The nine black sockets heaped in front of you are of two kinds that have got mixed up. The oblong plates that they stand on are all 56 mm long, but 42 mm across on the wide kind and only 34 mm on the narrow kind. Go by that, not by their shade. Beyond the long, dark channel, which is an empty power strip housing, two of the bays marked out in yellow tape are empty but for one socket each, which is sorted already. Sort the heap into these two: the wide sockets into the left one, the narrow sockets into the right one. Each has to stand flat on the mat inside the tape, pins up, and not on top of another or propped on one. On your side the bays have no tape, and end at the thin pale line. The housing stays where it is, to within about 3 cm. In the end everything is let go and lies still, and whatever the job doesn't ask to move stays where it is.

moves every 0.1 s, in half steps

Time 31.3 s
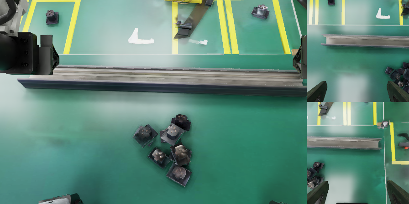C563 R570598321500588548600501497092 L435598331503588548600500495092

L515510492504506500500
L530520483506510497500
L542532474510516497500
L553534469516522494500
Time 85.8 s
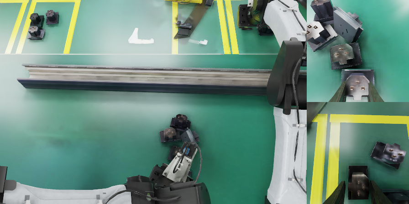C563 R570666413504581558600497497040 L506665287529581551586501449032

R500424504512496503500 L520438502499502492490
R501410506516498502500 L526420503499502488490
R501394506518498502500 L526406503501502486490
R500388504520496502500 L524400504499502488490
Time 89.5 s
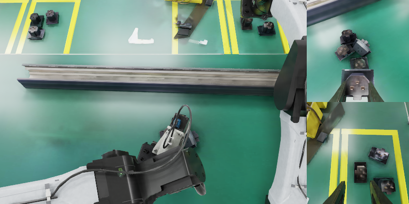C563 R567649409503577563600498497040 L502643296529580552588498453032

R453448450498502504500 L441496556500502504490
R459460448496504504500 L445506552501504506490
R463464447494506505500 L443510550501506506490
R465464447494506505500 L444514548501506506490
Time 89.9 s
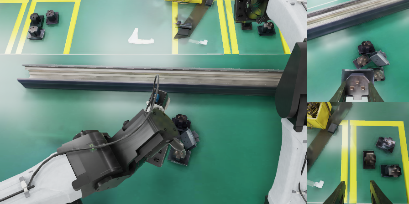C563 R561647401502581559600499497040 L492640308527579555591498458032

R465462449496506504500 L444516548499506506490
R465462449496506502500 L453510549500506504490
R467464451496508502500 L459504550500506502490
R467466451496508502500 L465498554502508502490
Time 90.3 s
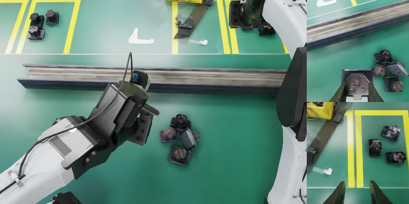C563 R555645393502584555600500496040 L483640319523579557593500462032

R474470462498506502500 L480498538502508500490
R474472460496506502500 L480494542502508500490
R471474455494506503500 L473490553504506498490
R467474449494508505500 L462490564506502497490
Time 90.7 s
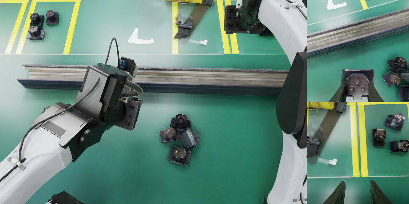C563 R552645387503587550600501494040 L475640328521579558594501465032

R474470464498506504500 L478492542504506498490
R474470462498506502500 L480492540504506498490
R474474456496506502500 L475492551504504498490
R469476447494508503500 L462492566504500498490
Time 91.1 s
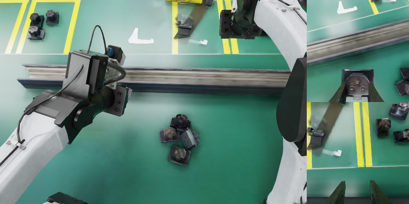C563 R547644381502589546600501492040 L468640336519579559595502468032

R474476462498506502500 L478494544
R476476464496506502507 L478494544504504498490
R476478456494508503507 L473492553506502497490
R469480449492508503500 L460492566506498497490
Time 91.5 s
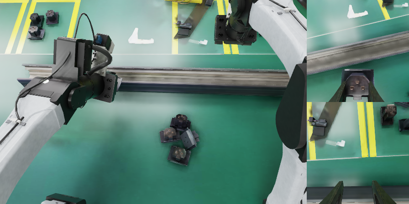C563 R544644374503591540600502490047 L461640345517579560596502471032

R474476462498506502500 L476496545
R476476464498506504500 L476496545506502497490
R477480456494508503500 L471494553506502497490
R471484447492508503500 L459496568506498497490
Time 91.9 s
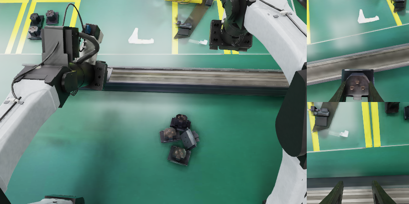C563 R540644368502593536599502488047 L454640353514578561597503474032

R474482462496506502500 L477496547
R472482461496506504508 L477498547504500498490
R471484455495506507508 L471496555506500497490
R462484445491506507500 L457498569506496497490
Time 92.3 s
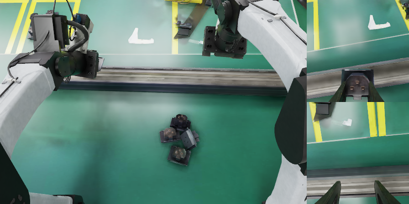C563 R535644362502595531599502487054 L447641362512577562597503477032

R458484444491506509500 L455504569504496498490
R458484444491506509500 L455502569504498498490
R460488444491508509500 L457502571506498497490
R460488444491508509500 L455504569506498497490
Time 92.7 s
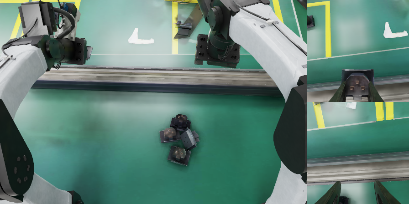C563 R530644354501597524599503485054 L438642373509577563598504482032

R460490442491508509500 L455508569504498496490
R462490442491508507500 L456508565502498496490
R462490442491506507500 L458508566502496496490
R460490442491506507500 L458510564
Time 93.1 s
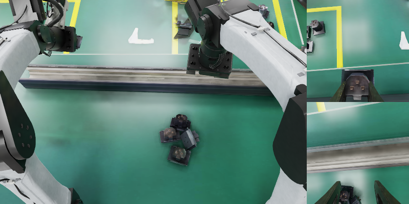C563 R525645346501598518598503483054 L428643385506576564599503487032

R462492442489508509500 L458514564502498496490
R462494442489508509500 L454518565502496498490
R462496442489508509500 L456520565
R462496442491508507500 L456520565502498496490
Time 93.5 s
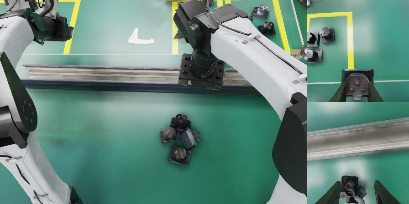C563 R519646338499599512598503481054 L419646396503576565599504490032

R462496442491508507500 L454520563502498496490
R464498439491508507500 L454522563502496496490
R466498441491508507500 L458524563
R464502443491506507500 L462528560502498496490
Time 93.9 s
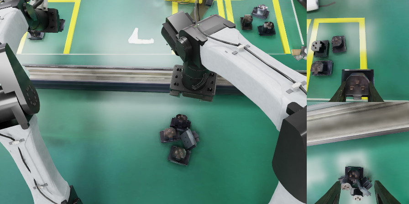C563 R514647330498600507598503479054 L410648407501575566600504494032

R467502447493506507500 L465530554
R469502453495506507500 L472530545
R474500462497506506500 L478526538500502496490
R479496476499506506500 L490518525
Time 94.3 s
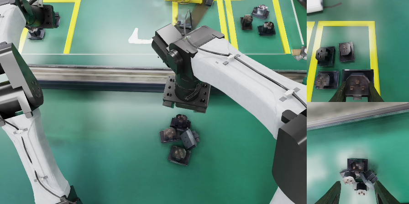C563 R510649324498600503597503477054 L404652414500575566600503496032

R484500480499506506500 L496518520
R486506481499504506500 L498518516
R488508479496504504500 L496522517
R488506481496502504500 L495526513
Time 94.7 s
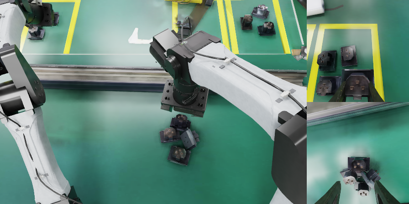C563 R509651323497600501597503476054 L402653417500575566600504496032

R488502485 L499524510
R495504488498502502500 L504516504
R501504494498502500500 L508508501500502498490
R504506498498502498500 L508504497
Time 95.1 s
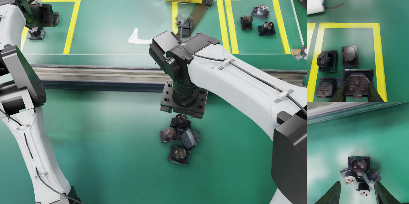C563 R509652322497600501597503476054 L401654417500575566600503496032

R506506499 L508504497
R506506497 L508504497
R504506498 L508504497
R504506498 L508504497
R504506498 L508504497
R504506498 L508504497
R504506498 L508504497
R504506498 L508498499
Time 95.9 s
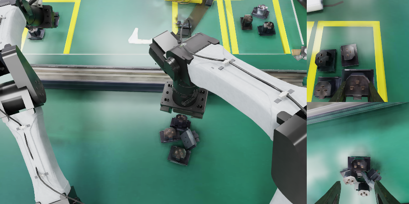C563 R509652322497600501597503476054 L401655417500576566600503496032

R504506498 L506496499
R502506498 L506494499
R502504498 L506496499
L508494499
L506494499
L506494499
L506492499
L506492499
R500522500498502496500 L508520497496500496490
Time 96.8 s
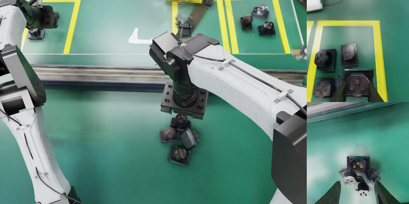C563 R509653322498600501597503475054 L401656417500576565600503496032

R500540498498504496500 L508548495491500495490
R498556496497502494500 L509568493487500495490
R499558494 L509586491485500493490
R497548494 L509594491483500494490
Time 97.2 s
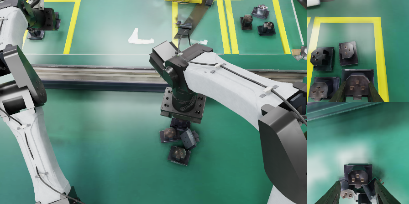C563 R509661322499600499596501474054 L402660417501577564600502496032

R497540494 L509590489485500493490
R498526496 L509570491487500495490
R498518496 L509554493489500495490
R500506500502498500460 L508524497496500496515
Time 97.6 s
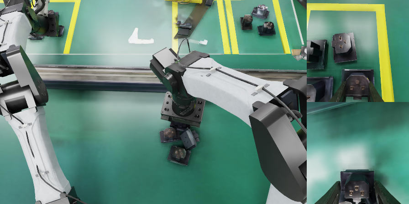C563 R509666322499600499596501473044 L402665416502579561600501496032

R503496506504498500460 L506502501500500498515
R502494504504498500467 L506502501500500498513
R502494504504498500470 L506504499
R502494504504498500470 L506504499
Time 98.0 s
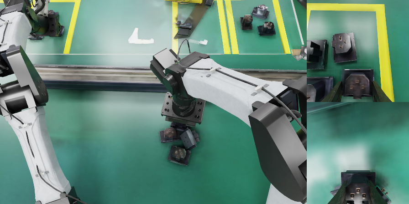C563 R509666322499600499596501473032 L402665416502579561600501496045

R502492504504498500470 L506504499
R495464513508498503490 L506464503506500499500
R490438521513498507490 L505426508512500503500
R488420523515498509490 L505412508514500503500
R486404525517498510490 L505400508517500504500
R486390523517498510490 L505394506519500504500
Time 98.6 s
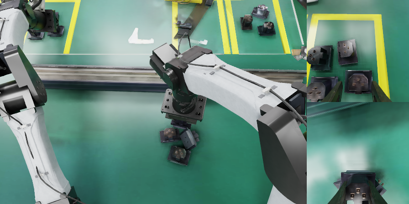C563 R509660321499600499596501473032 L402658417501577564600503496045

R488384521515498509490 L505396506517500504500
R488394521515498509490 L506410501514500503500
R490406519515498509490 L506422501512500503500
R493438513511498507490 L506452501508500501500
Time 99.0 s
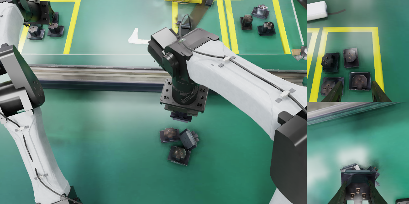C563 R509649322499600500596501473032 L401650417500573568600504496045

R495462511509498505490 L506474501504500500500
R495474509508498503490 L506488499
R497478508506498503490 L506494499500500498500
R499482506 L506500499
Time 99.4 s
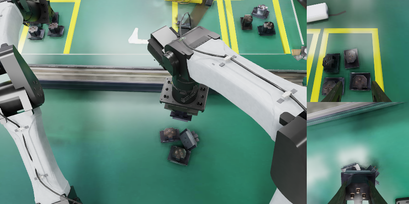C563 R509649322499600500596501473032 L401649417499573569600505496045

R498484504504498502490 L506506499
R500488502 L506512499498500498500
R500492502502498500490 L508518499496500496500
R502492500 L508518499
R502492502 L506518499
R502492502 L506518499
R502492500 L508518499
R500492500 L506518499
R502492500 L506518499
R502492502 L506518499
R502492502 L506518499
R502492500 L506518499
R500492500 L506516499
R502492502 L506516499
R502492502 L506516499
R502492502 L506516499
R500492500 L506516499
R512482517504498498490 L521490492500500498500
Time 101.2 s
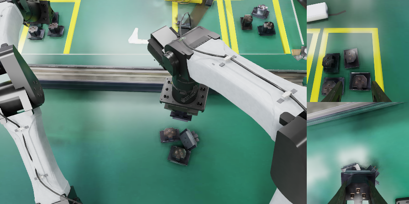C563 R509649322499600500596501473032 L401650417499573568600504496045

R523472534506496497490 L535466486504500498500
R520472536508496499490 L531462485
R531466553512494499490 L536440478508500501500
R544464558512492499490 L547434469510500501500
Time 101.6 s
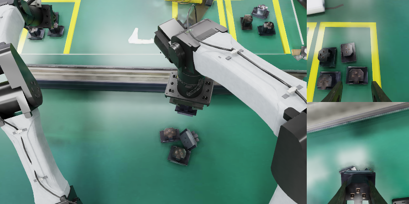C563 R513647326499600501596501473032 L404651413500574567600503496045

R558464573514490499490 L557444452506502501500
R562468576516488498490 L561456446
R562472576516486496490 L560464440502502502500
R541476552512486497490 L542470460
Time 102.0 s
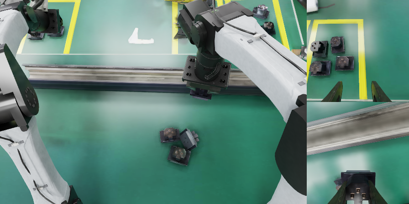C563 R523644336500600506596501474032 L413647404503574567600502493045

R542478554514486497490 L542470458
R548476559516486496490 L545474449502498502500
R560476574518488496490 L556476436500500500500
R568478578518486496490 L560470438
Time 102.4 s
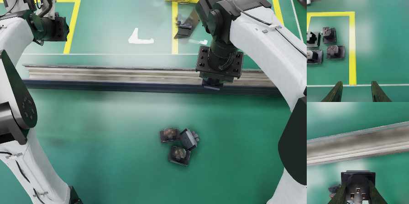C563 R532643343501599510597502477032 L420647395504575566600502492045

R566480578518484494490 L560470436504502502500
R564482574518484494490 L558476434
R562482576518484496490 L558480434500502502500
R562484576518484498490 L557484432
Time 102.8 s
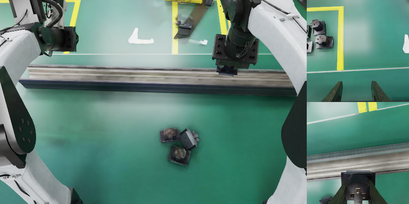C563 R542644354502599517598502480032 L429645384506575565599501489045

R560484574518482498490 L554486434500500502500
R560486572516482498490 L554488434500500502500
R558488573516482498490 L552488435500500502500
R558488575518482498490 L552490435500500500500
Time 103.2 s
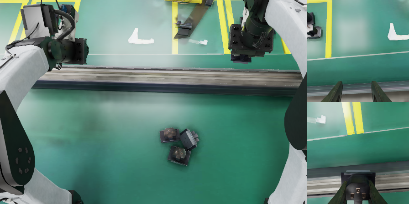C563 R553645364503597523599500484032 L438645373508577564599501485045

R558492573518484498490 L552492433500500500505
R557492571516484500490 L551496431498500500505
R557492571516484500490 L551500429498500502500
R560496572516484500490 L551500429498500502500
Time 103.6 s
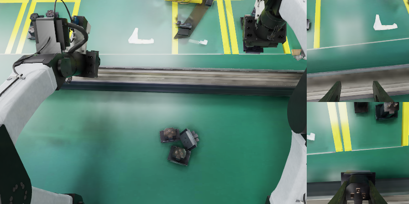C563 R564648373504596528599500488032 L448645362511577563598501482050

R558498575518484498490 L549502427496500502500
R558498573516484498490 L547502429
R548498561514486501490 L547504429496498500506
R540494554514486501490 L547506427496498500506
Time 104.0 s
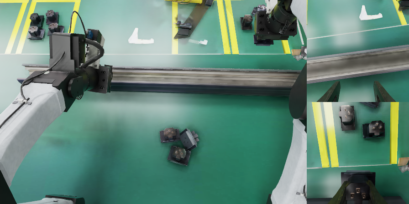C563 R574651382504595532600499492032 L457645351513578561598500478054

R531492547512488501490 L543508431
R524490544512488501490 L543508431498498502500
R522490540512490501490 L543510429
R522492536510492501490 L539510432496496502500
